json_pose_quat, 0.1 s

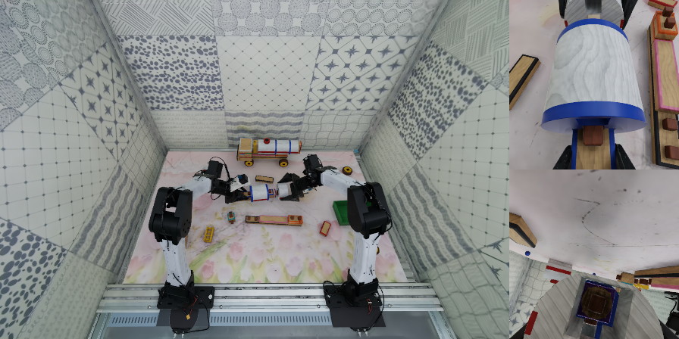R 413 -76 83, 7 78 -62, -97 -11 -24, 76. L 395 97 80, 9 -81 -59, -99 -12 1, 31. Camera -112 59 894, 63 -1 -78, -1 -100 0
{"right": {"position": [0.413, -0.076, 0.083], "rotation": [0.362, -0.703, 0.562, 0.242], "gripper": 0.076}, "left": {"position": [0.395, 0.097, 0.080], "rotation": [0.305, 0.667, -0.590, 0.338], "gripper": 0.031}}

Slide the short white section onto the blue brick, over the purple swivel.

{"right": {"position": [0.414, -0.075, 0.085], "rotation": [0.365, -0.707, 0.557, 0.240], "gripper": 0.035}, "left": {"position": [0.395, 0.097, 0.081], "rotation": [0.306, 0.668, -0.589, 0.337], "gripper": 0.000}}
